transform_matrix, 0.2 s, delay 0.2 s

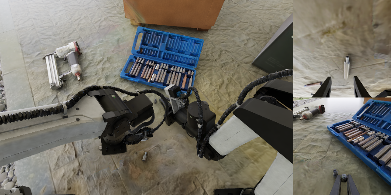R 334 -77 40, 79 53 -30, 56 -83 0, 11. L 181 101 48, 4 20 -98, -99 -11 -7, 36. Camera 54 -5 549, 50 -2 -87, -3 -100 0
right matrix: 0.253 0.561 0.788 0.334 0.168 -0.828 0.535 -0.077 0.953 -0.003 -0.304 0.040; gripper: 0.011
left matrix: 0.123 -0.992 0.043 0.181 -0.974 -0.112 0.198 0.101 -0.192 -0.066 -0.979 0.048; gripper: 0.036

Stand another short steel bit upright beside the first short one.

right matrix: 0.276 0.561 0.781 0.332 0.189 -0.828 0.528 -0.079 0.942 0.002 -0.334 0.030; gripper: 0.000
left matrix: 0.116 -0.993 0.020 0.179 -0.967 -0.108 0.230 0.104 -0.227 -0.046 -0.973 0.038
